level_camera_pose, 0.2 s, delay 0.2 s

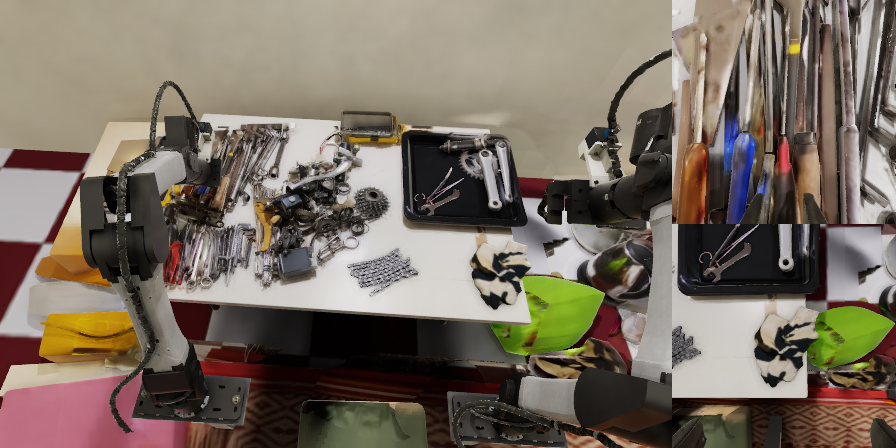R 391 537 373, 2 89 45, 100 1 -7, 93. L -305 779 648, 4 83 56, 100 1 -9, 22. Camera 842, 1 84 54, 100 -1 0
R598634343502589545600501493093 L424695412504583556600501491022

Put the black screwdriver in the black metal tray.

L423700412504583556600501491023
